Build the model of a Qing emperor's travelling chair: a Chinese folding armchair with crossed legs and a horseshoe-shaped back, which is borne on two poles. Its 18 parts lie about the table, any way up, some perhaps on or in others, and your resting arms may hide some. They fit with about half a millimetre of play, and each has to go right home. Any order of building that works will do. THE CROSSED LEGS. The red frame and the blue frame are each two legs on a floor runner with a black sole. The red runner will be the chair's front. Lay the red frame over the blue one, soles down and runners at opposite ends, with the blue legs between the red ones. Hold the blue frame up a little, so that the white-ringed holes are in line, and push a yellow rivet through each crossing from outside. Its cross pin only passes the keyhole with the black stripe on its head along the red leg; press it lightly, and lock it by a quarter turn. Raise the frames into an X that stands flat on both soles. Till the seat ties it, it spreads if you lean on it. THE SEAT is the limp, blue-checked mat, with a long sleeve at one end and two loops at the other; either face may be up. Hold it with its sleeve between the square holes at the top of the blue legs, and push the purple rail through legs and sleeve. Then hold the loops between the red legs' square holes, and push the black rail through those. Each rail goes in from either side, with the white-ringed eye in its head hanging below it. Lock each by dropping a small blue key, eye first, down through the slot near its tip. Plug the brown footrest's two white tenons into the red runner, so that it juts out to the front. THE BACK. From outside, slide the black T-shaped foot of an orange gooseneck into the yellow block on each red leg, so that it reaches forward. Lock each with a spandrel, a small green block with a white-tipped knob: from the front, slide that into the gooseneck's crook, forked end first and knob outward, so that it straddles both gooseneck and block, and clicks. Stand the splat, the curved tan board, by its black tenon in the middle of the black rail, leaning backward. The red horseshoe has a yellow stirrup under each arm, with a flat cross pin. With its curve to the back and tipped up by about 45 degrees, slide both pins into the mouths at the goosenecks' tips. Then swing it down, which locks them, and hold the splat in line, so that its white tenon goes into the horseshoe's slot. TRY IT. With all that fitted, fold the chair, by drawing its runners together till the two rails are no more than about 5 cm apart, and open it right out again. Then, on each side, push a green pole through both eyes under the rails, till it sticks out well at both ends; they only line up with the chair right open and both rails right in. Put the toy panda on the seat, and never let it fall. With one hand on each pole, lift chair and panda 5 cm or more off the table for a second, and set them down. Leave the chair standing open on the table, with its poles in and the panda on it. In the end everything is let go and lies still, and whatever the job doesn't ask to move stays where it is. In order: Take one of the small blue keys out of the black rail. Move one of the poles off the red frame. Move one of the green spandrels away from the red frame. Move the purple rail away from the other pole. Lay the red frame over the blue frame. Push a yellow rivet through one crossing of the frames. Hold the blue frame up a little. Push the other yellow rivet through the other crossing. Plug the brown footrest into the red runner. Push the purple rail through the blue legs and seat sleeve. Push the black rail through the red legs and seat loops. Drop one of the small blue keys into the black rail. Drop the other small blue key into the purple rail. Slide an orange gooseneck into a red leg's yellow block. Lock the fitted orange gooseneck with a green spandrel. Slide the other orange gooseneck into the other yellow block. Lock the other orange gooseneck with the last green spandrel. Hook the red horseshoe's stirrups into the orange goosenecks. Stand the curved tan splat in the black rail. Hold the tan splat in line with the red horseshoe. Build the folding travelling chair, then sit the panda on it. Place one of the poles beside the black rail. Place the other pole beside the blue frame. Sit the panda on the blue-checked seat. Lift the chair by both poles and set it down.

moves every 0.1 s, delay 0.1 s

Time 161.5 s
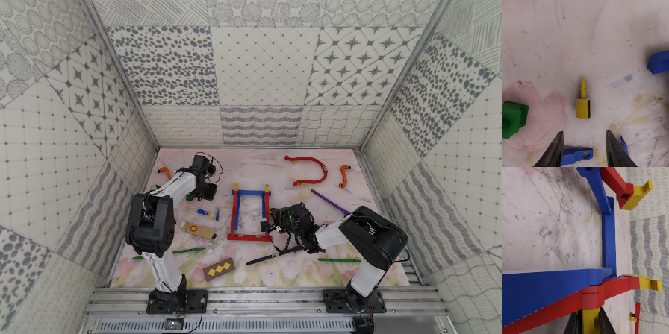C551 R523708360446550568498419558018 L454703378508596528596499473041

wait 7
L502510503
L502517505
L502520507
L502519507
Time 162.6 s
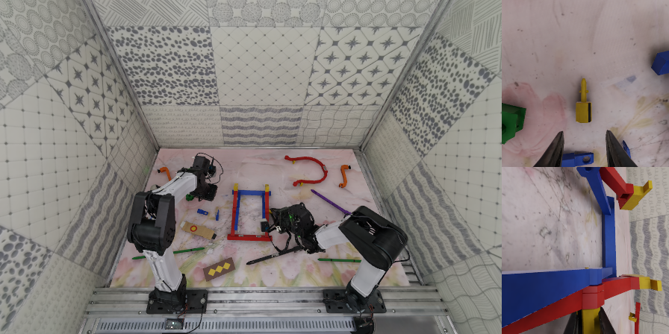C551 R524708360446550568498419558018 L454706378508596527596499473041

L502514506
L502511506502499500493
L501510505502499500493
L501510504
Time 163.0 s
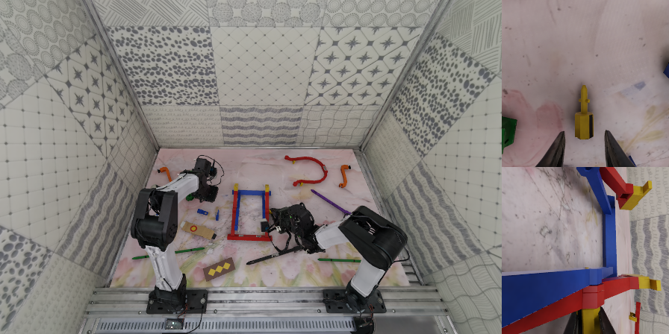C551 R524708360446550568498419558018 L454710379508596527596500473037

L501511503
L501511503
L501510503
L501507502
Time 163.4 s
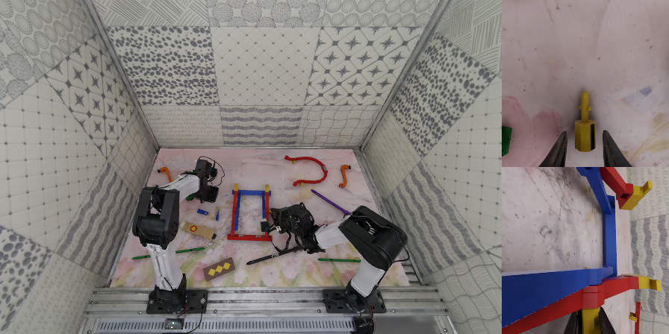C551 R524708360447550568498419558018 L454713380508596527596500473035

L501504501
L501503501
L501503500
L501502500
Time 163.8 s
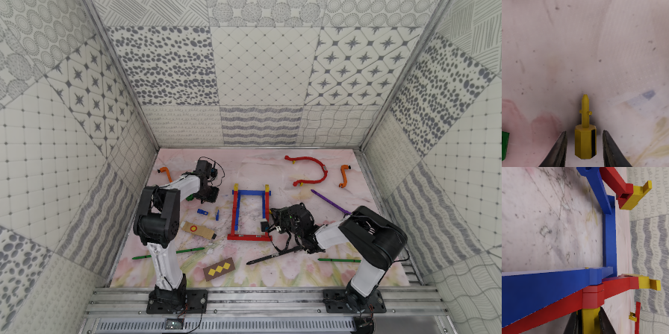C551 R524708360447550568498419558018 L454714381508596528596500473035

hold
hold
L501501500499500500465
L501501499499500500465
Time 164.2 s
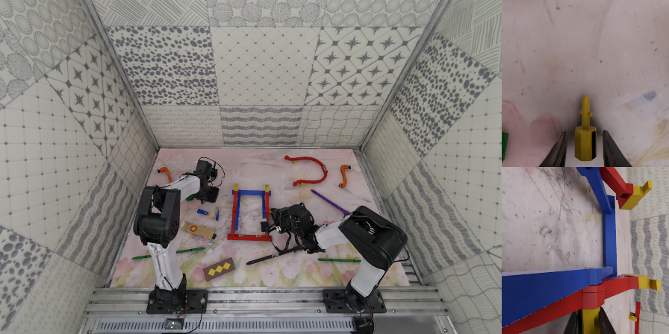C551 R524708360447550568498419558018 L454714381508596528596500474027

L500500499499500500482
L500500499499500500482
L500500499499500500482
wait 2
L500490500
L500480501
L500470501
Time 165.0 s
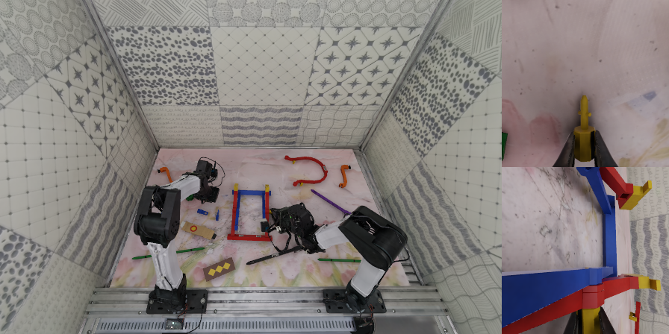C551 R524708360447550568498419558018 L454714381507596527596500474019

L500463502
L500469501
L500474501503500499490
L500480500504500499490
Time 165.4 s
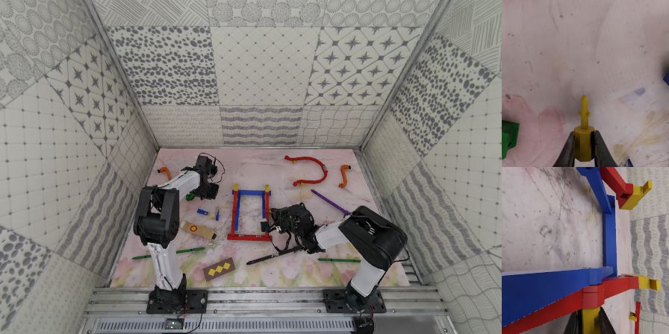C551 R524708360447550568498419558018 L454709381507597525596500474019

L500481502505500499490
L501481504505500499490
L501481504505500499490
L501484504505500499490
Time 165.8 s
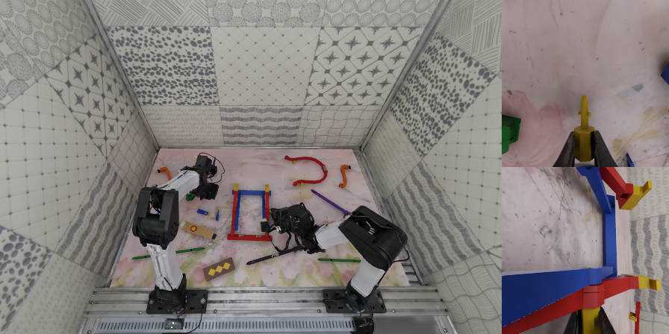C551 R524708360447550568498419558018 L454709380507597524596500474019

L501490504503500499490
L501496502
hold
hold
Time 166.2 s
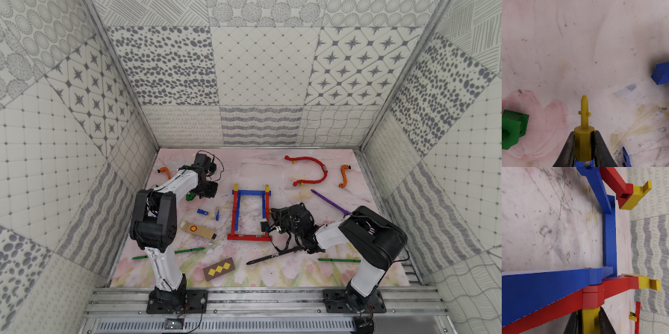C551 R524708360447550568498419558018 L454705381508596527596500474019

hold
L502478498503506500490
L503455495506511500490
L505439492510517501490
L507434491513521501490
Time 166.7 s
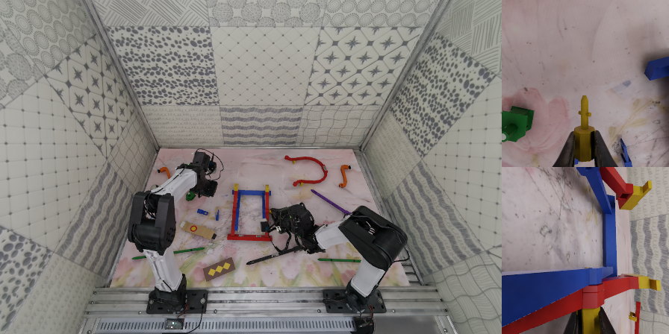C551 R524708360447550568498419558018 L454698380508595530595501470019

L509453487512523502490
L509473484511525503490
L509489484510525504490
L510498485511526504490
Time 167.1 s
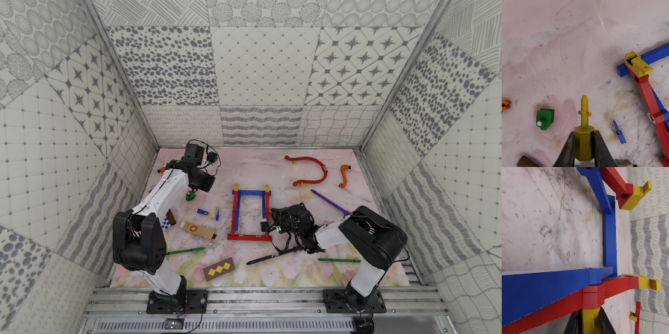C551 R524708360447550568498419558018 L456680378513590542589508455019

L511500489513526504490
L512499492515526503490
L512499494517525504490
L512498496519525504490
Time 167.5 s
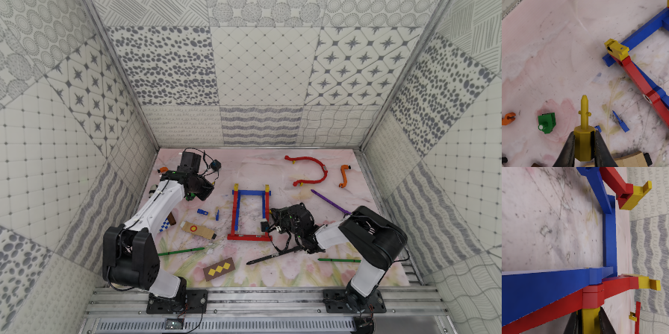C551 R524709360447550568498419558018 L458680371520586547574518436019

L512498496520525505490
L513497497520524505490
L513497497521524506490
L513497498521523506490
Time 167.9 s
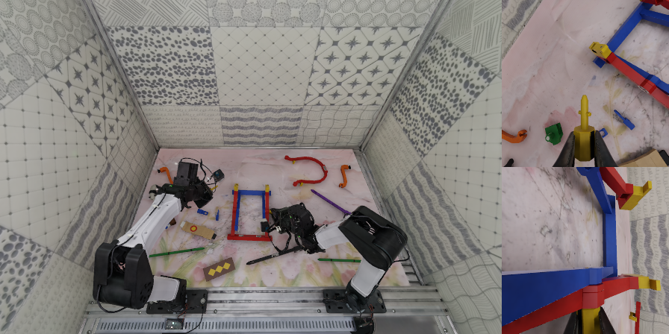C551 R524709360447550568498419558018 L459680367526579555558533426019

L513500497521523507490
L513501497522522507490
L513504496522522508490
L513506496523522508490
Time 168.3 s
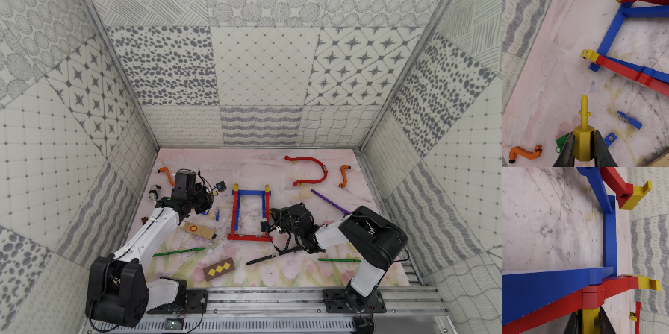C551 R524709360447550568498419558018 L461681363532571562540549423019

L513512497523522508490
L513518496524522508490
L512526498522519507490
L511529500521517506490
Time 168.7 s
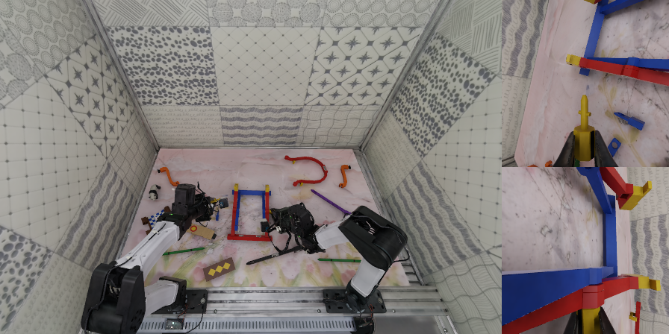C551 R524709360447550568498419558018 L463687360538565566523563426019

L510528503520514504490
L508516506516511502490
L507512506515509501490
L507508507515508501490
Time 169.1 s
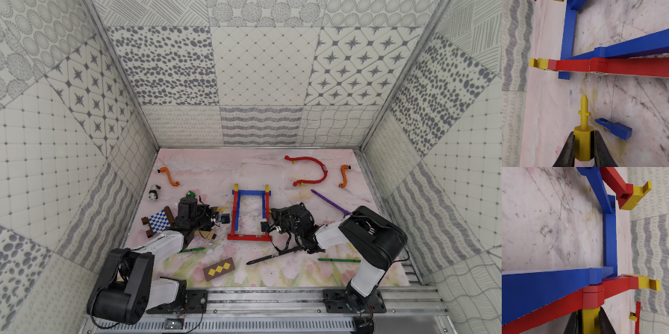C551 R524709360447550568498419558018 L465701357543559568509572432019

L506515503512507501490
L504516500510506501490
L504510501510505500490
L504503502509505500490
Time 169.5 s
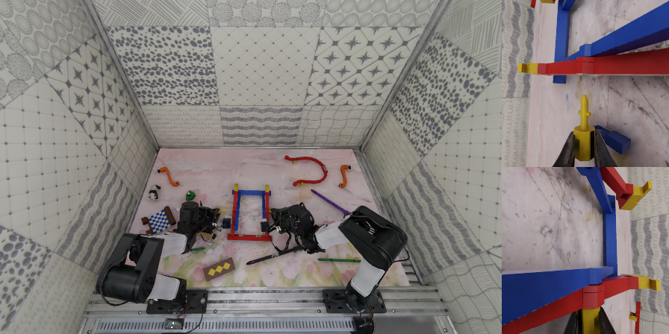C551 R524709360447550568498419558018 L466707358545555570504577437019

L506500501507504499490
L508499500506504499490
L510503498504503499490
L511507496502503500490
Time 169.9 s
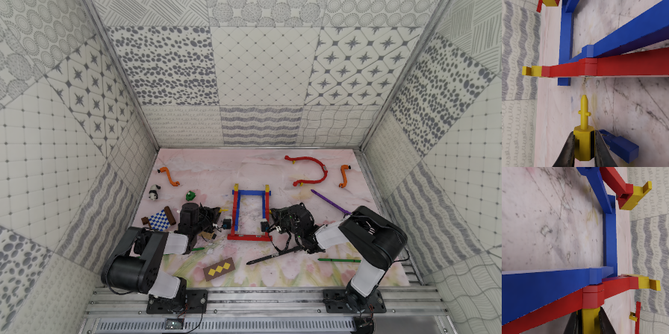C551 R524709360447550568498419558018 L467707359546551573503581441019

L510508496
L506508497
L502507497
L500506497
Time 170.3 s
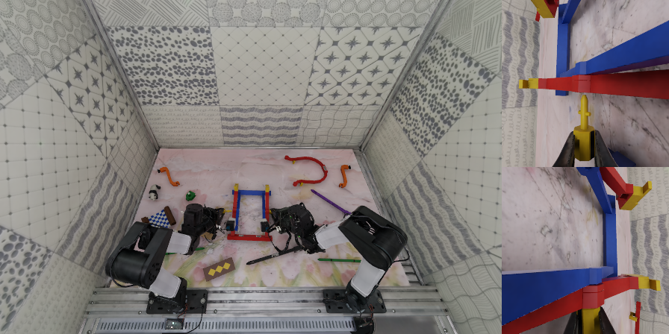C551 R524709360447550568498419558018 L471708359548550572501582442019

L499505497
L499505496
L499506496
L499506495
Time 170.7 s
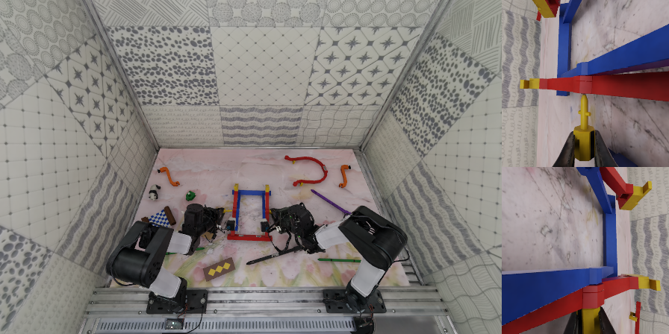C551 R524709360447550568498419558018 L471707359548550572501582443019

L499505496
L500502498
hold
hold
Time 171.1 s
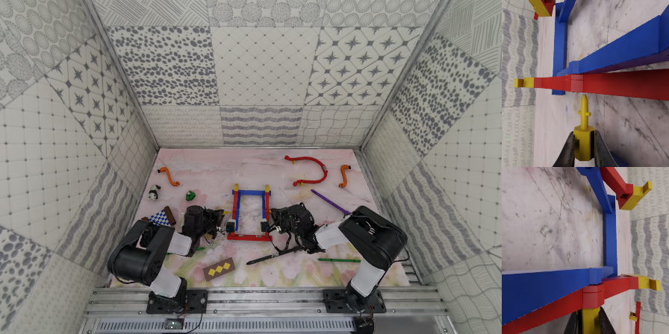C551 R524709360447550568498419558018 L470709358548550572502582442019

hold
hold
hold
L496501503501503500490
L492501505501504500490
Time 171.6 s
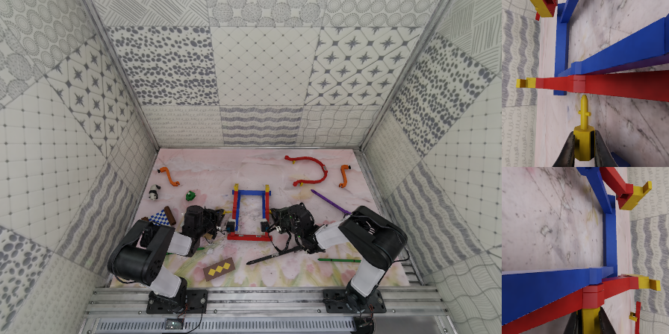C551 R524709360447550568498419558018 L471709358548549572502582443019

L491500507501506500490
L495496509502507500490
L499494509503508500490
L505496505502507500490
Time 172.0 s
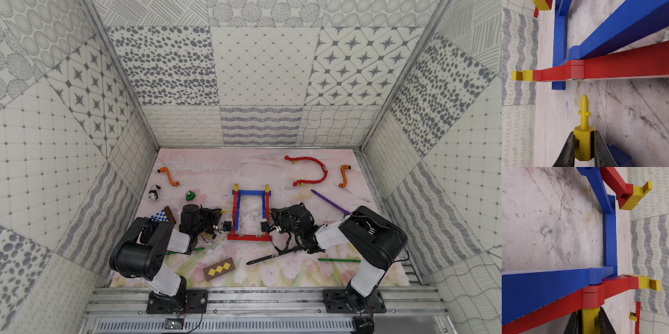C551 R524709360447550568498419558018 L468710360549549572501582443019

L508498502501505499490
L510498501500504499490
L509496502501503499490
L507494503501503499490
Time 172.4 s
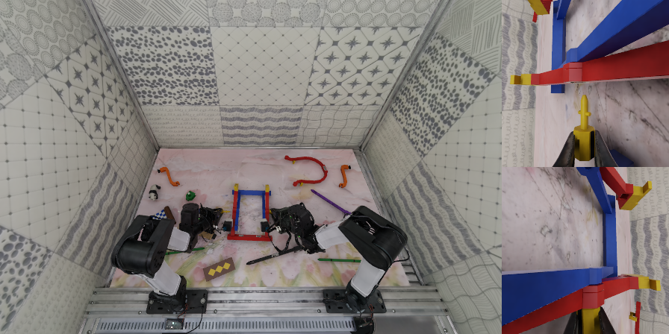C551 R524709360447550568498419558018 L469710360551550570499582443019

L504494505
L502494505
L502495504
L502496503
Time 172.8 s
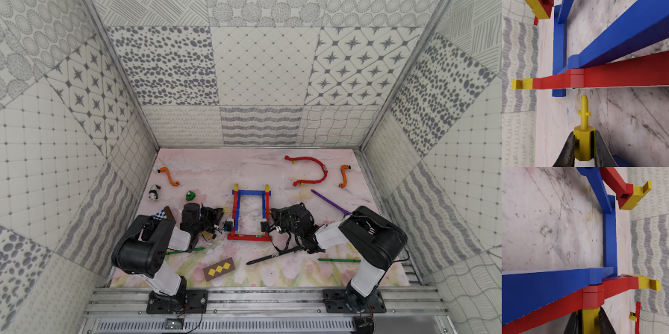C551 R524709360447550568498419558018 L470710360552549570498582443019

L502497502
L501498501
hold
hold
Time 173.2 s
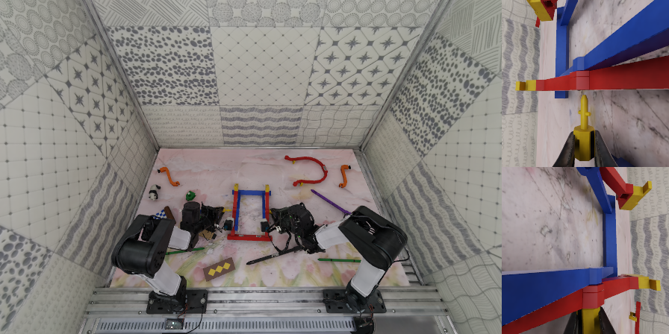C551 R524709360447550568498419558018 L470709361553549569498582443019

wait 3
L501499501
L503499501
L504499500
L504499501
L504499501
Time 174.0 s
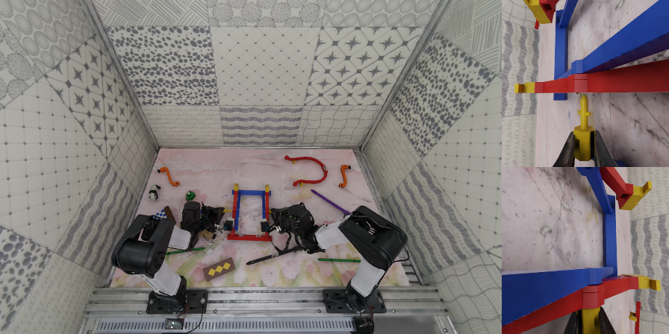C551 R524709360447550568498419558018 L471709360554549568498582443019

L504499501
L505499502
L506498502
L508498502
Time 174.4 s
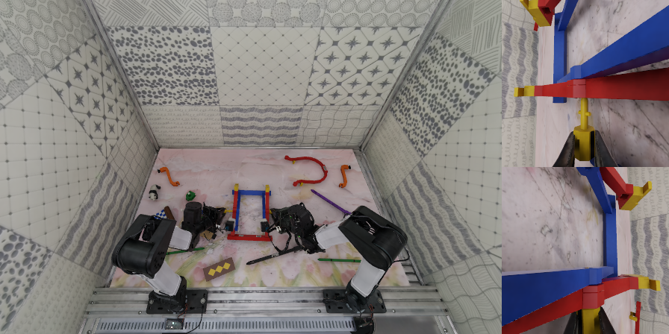C551 R524709360447550568498419558018 L472709360554549568497582443019

L510498501
L509498501
L508498501
R498499499 L507498500
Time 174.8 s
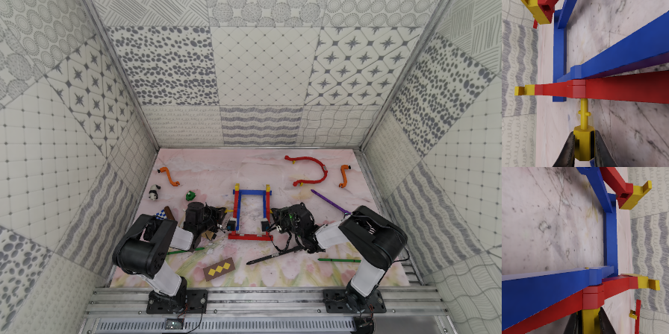C551 R525709360448551569498419558018 L473709360552550569498582443019

R498499499 L507498500
R498499499 L507498500
R498499499 L507498500
R498499499 L507498500
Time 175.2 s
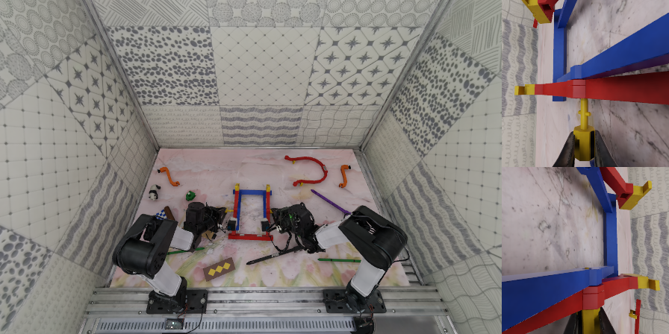C551 R525709360448551569498419558018 L473709361552550570498582443019

R498499499 L506498500
R498499498 L506498500
R497499498 L505498499
R497499498 L505498499
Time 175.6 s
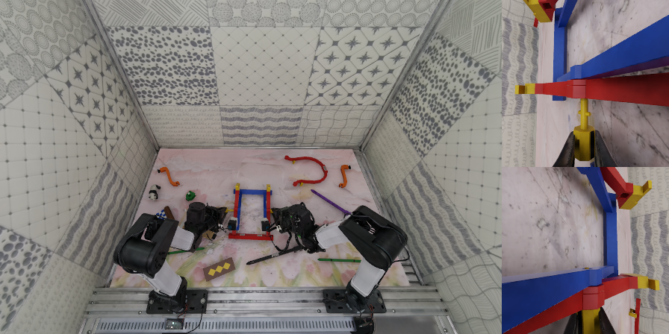C551 R525709361448551569498419558018 L473709361551550570499582443019

R497499498 L504498499
R497499498 L504498499
R497499498 L504498499
R497499498 L504498499
R497499498 L504498499
R497499498 L504498499
R497499498 L504498499
R497499498 L504498499
R497499498 L504498499
R497499498 L498498499
R497499498 L494498500
R497499498 L491498500
R498499498 L492498500
R498500498 L490499501
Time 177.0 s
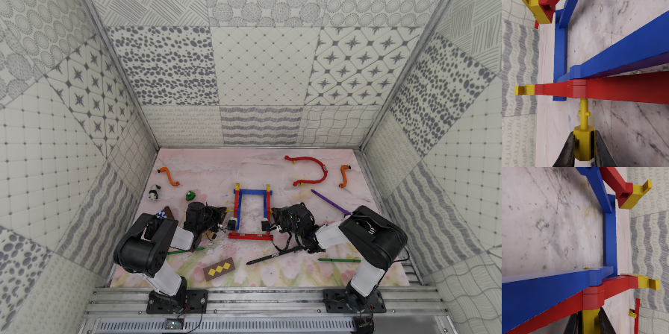C551 R525709361448550569499419558018 L473709361553549569498582443019

L488500503
L485500504
L484501506500500501490
L483501506
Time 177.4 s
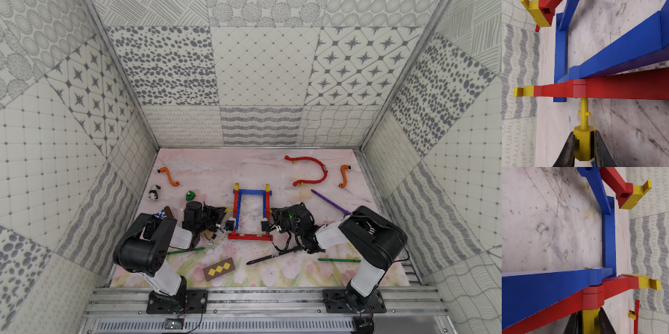C551 R524708360447550569499418558018 L472709361555548568498582443019

L485501505
R502501500 L486501504500497502490
R502502500 L486502504500496502490
R502502500 L486502504500496502490
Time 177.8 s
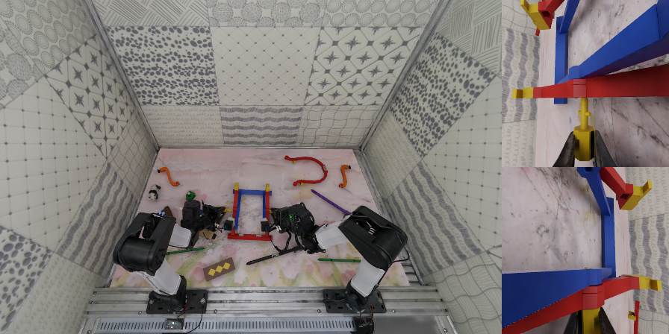C551 R524708360447549569499418558018 L472709361558548566497582443019

R502502500 L487502504500495502490
R503502501 L489502503500495502490
R504502502 L492504501499496502490
R504502502 L493504500499497502490
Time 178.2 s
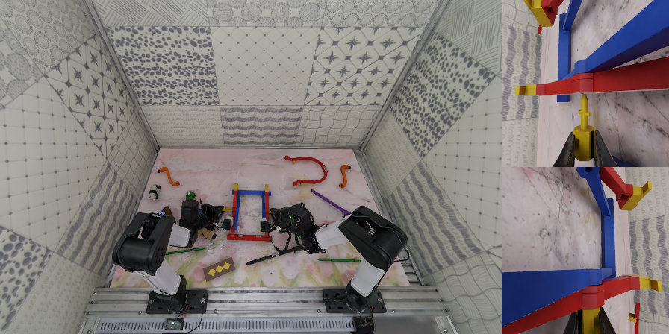C551 R523708360446549568499418558018 L470708362557547567497583444019

R504502502 L494504500499497502490
R504502502 L496503499
R504502502 L498503498
R504502502 L499503498
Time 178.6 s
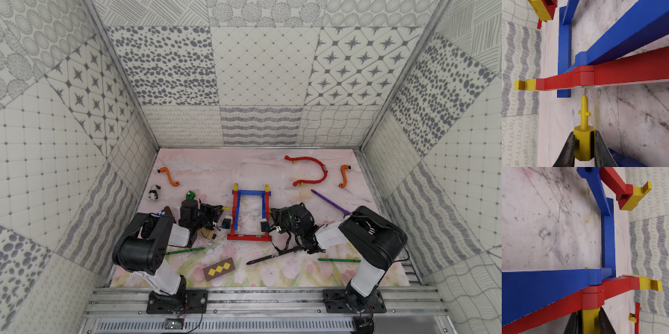C551 R523708360446549568499418558018 L469709363555548568498583444019

R503501502 L500502497
R503501502 L500502497
R503501502 L500501497
R503500502 L501501498
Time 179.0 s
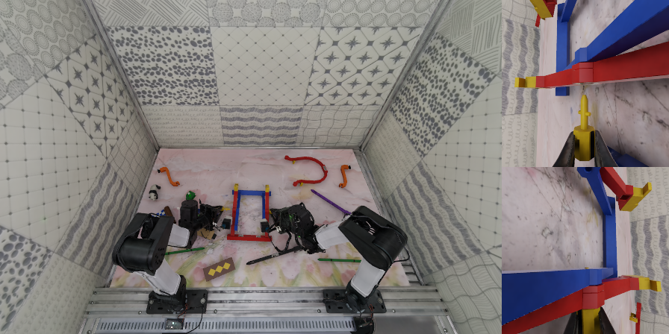C551 R524709360446550568498419559018 L469709362554549568497582443019

R503499502
R502499502
R502499502
R502499502
R502499502
R502499502
R501499502
R501499502
hold
R501499502
hold
L502499499
L504499498
L506499497
L508498497
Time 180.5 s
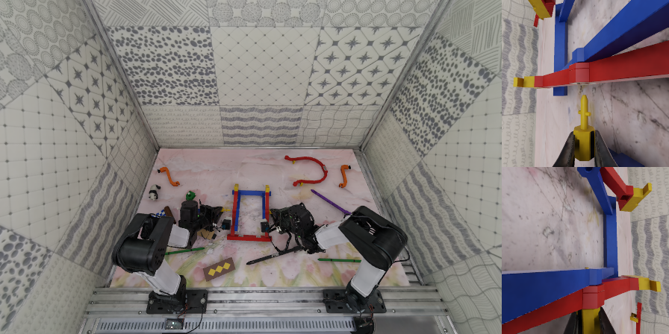C551 R524709359446550567498419559018 L469710361554549568497582443019

L505497499
L502496502
L499495503502498500490
L500495503502498500490
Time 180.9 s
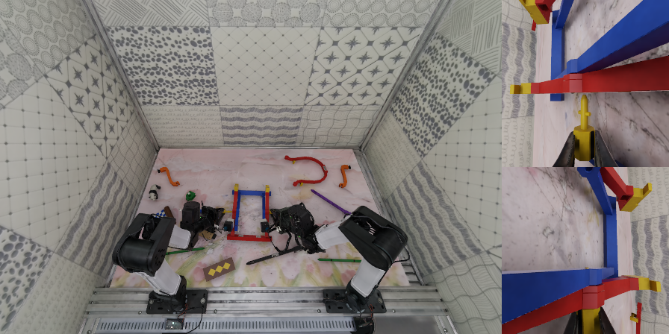C551 R524709359446550567498419559018 L471710360555550567497581442019

L500496503
L500496503
L500497502
L500497502
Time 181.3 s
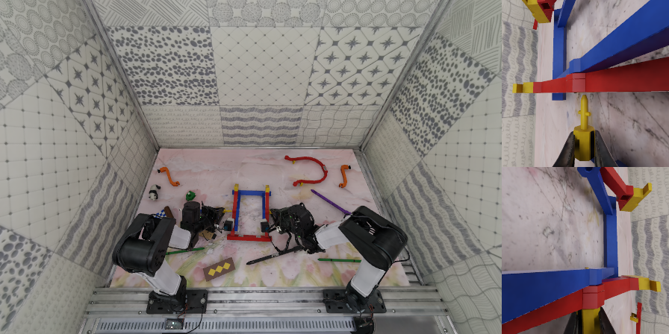C551 R524709359446551567498419559018 L470710361554549568497582443019

hold
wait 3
L502500500
L503500499
L504500500
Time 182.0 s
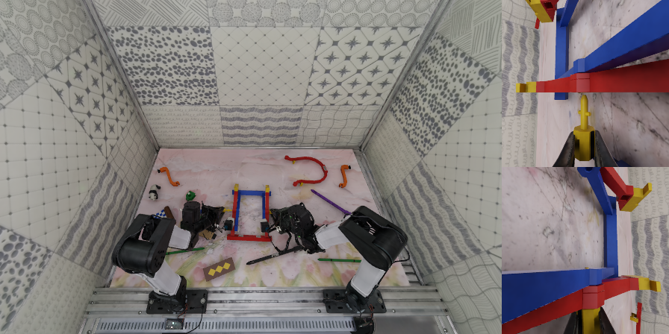C551 R524709359446551567498419559018 L471709361554549569498582443019

L504500500
L505500500
L506500500
L507500500
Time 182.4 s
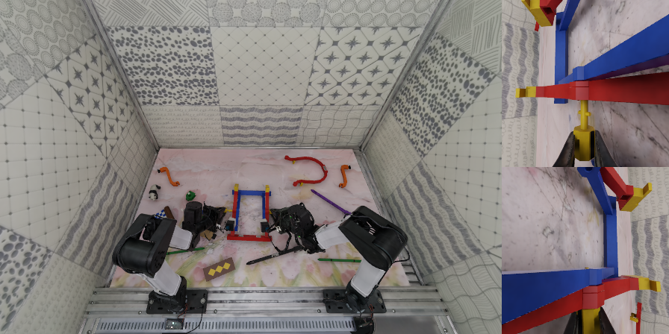C551 R524709360446551568498419559018 L472709361554549569497582443019

L508500500
L507500500
L504500501
L502500501
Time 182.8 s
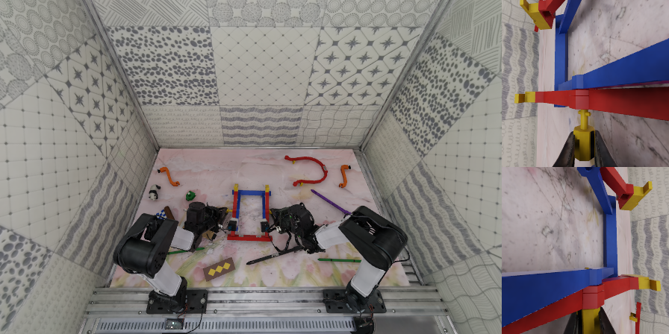C551 R524709360446550568498419558018 L474709360553549569497582443019

L502500501
L502500501
L502500501
L502500501
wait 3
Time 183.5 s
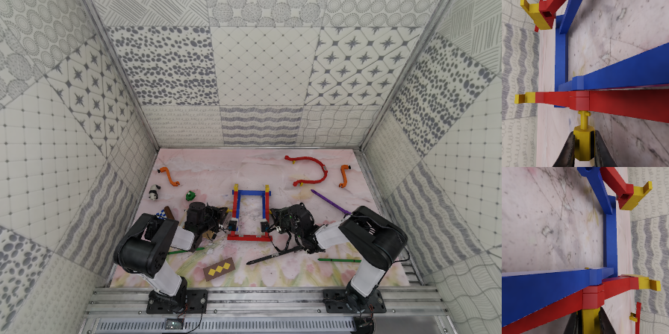C551 R524709360446550568498419558018 L474709360553549569498582443019

hold
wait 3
L503500500
L505500500
L507500500
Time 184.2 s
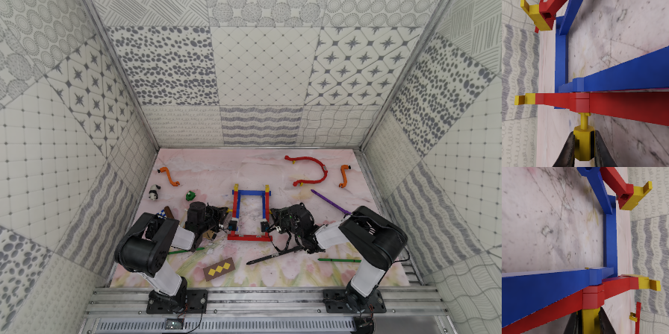C551 R524709360447550568498419558018 L475709361554549569497582444019

L506500500
L506500500
L506500500
L506500500501498500490
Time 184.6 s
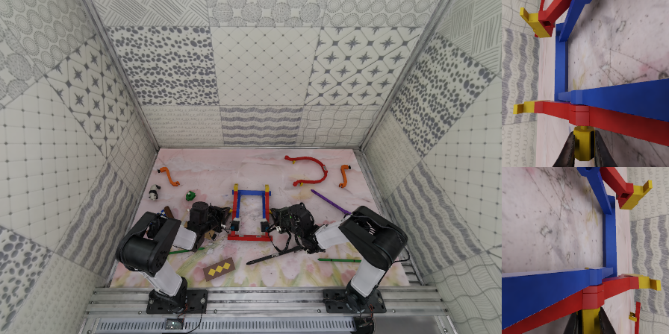C551 R524708360447550568498419558018 L478709360555549568497582443019

L505500500
L506500500
L507500499
R499501498 L506500499
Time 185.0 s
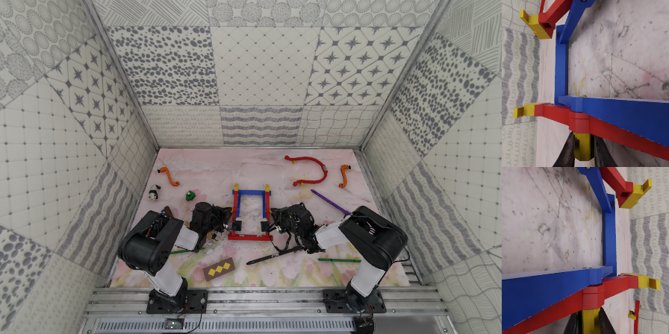C551 R524708360447550569498418558018 L479709360554548569498583444019

R498501498 L505500499
R498501498 L504500498
R498500498 L504500498
R498500498 L504500498
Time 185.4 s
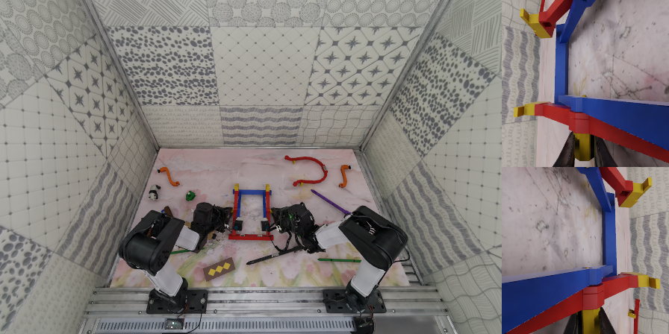C551 R525708361448550569498418558018 L480709361553548570499583444019

R498500498 L504500498
R498500498 L504500498
R498500498 L503499498
R498500498 L503500498
